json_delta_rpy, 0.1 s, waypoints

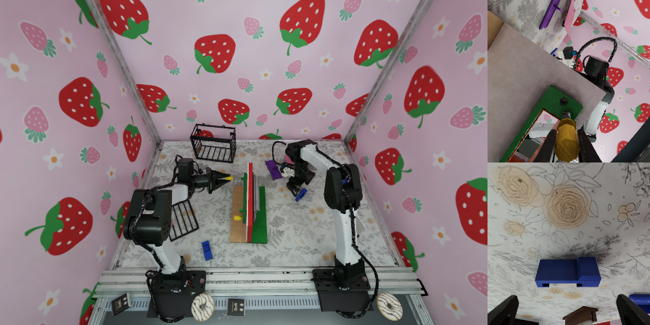R 374 -219 61, -20 -18 -96, 68 -73 0, 91. L 368 127 163, 25 -95 -18, 55 -2 83, 19. Camera -117 65 878, 62 -1 -78, -1 -100 0

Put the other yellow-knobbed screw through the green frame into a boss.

{"right": {"position": {"x": -0.7, "y": -0.8, "z": -0.4}, "rotation": {"roll": -0.1, "pitch": -0.2, "yaw": 0.0}, "grip": 1.00}, "left": {"position": {"x": 7.0, "y": 2.5, "z": -10.9}, "rotation": {"roll": 1.2, "pitch": 1.2, "yaw": 1.8}, "grip": 0.06}}
